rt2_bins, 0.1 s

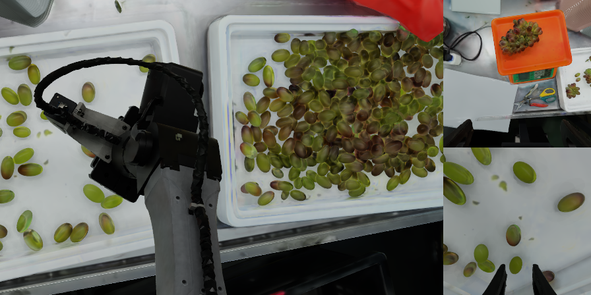R 338 -311 68, -1 1 -100, 83 -56 -1, 30. L 275 254 385, 47 -1 -88, 0 -100 2, 93. Camera 377 -51 1054, -4 -38 -92, -4 -92 39

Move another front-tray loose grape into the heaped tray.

0 129 130 126 128 128 128 171 128 128 128 128 128 128 0
